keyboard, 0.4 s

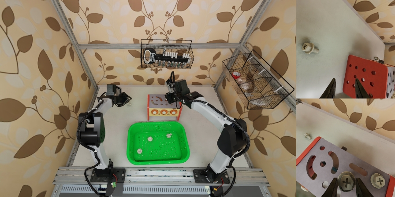R 129 656 561, -36 66 66, 88 0 48, 30. L -154 740 595, 54 65 54, 69 -70 16, 33. Camera 875, -1 77 63, 100 1 0

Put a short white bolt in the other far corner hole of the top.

R> f1 x30 L> a20 f13 w17 k12 q11 l2
